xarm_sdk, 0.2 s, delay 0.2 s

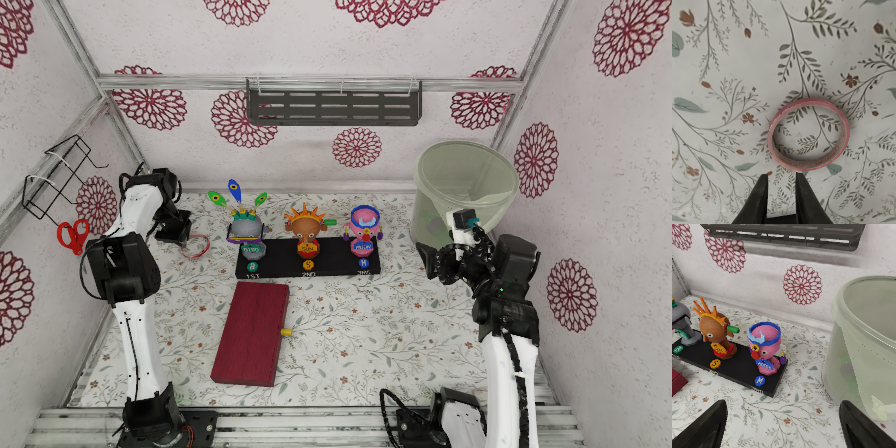R 297 -283 310, 87 37 -32, 40 -92 0, 81. L 477 386 75, 6 2 -100, 99 -12 6, 19. Camera -134 -58 887, 64 -1 -77, -1 -100 1
right.set_servo_cartesian([297.3, -283.3, 310.1, 179.3, -71.1, 24.0])
right.set_gripper_position(722)
left.set_servo_cartesian([476.8, 386.0, 74.6, 176.5, -1.6, 83.4])
left.set_gripper_position(167)

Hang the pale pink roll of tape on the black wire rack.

right.set_servo_cartesian([297.3, -283.2, 309.9, 179.4, -71.1, 24.0])
right.set_gripper_position(720)
left.set_servo_cartesian([464.5, 383.9, 67.1, 179.8, 0.0, 84.3])
left.set_gripper_position(163)
